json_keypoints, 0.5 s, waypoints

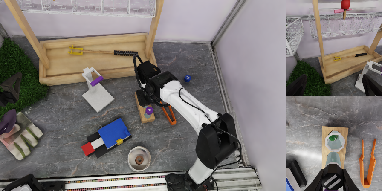R 344 -130 100, 20 4 -98, 25 -97 1, 31. L 326 333 346, 95 -25 -17, -25 -97 -1, 90. Camera 5 -6 865, 42 -13 -90, -6 -99 11
{"right": {"points": [319.1, -134.3, 217.9, 337.2, -105.2, 100.2, 349.8, -154.1, 100.8]}, "left": {"points": [211.8, 363.1, 366.8, 312.2, 280.1, 345.5, 340.0, 386.4, 346.3]}}

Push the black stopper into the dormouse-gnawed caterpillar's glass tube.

{"right": {"points": [319.1, -134.1, 215.1, 335.5, -96.5, 97.3, 352.2, -162.0, 98.1]}, "left": {"points": [211.8, 363.1, 366.7, 312.2, 279.9, 345.5, 340.2, 386.5, 346.3]}}
